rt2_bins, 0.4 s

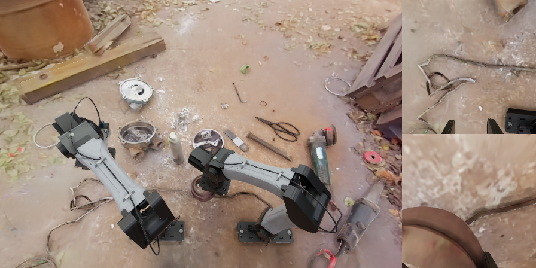R 139 -7 85, 2 1 -100, -30 -95 -2, 29. L 163 369 242, 19 19 -96, 2 -98 -19, 30. Camera -149 48 908, 55 0 -84, 1 -100 1

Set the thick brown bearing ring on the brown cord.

0 125 129 119 128 127 128 255 128 128 128 128 128 128 172
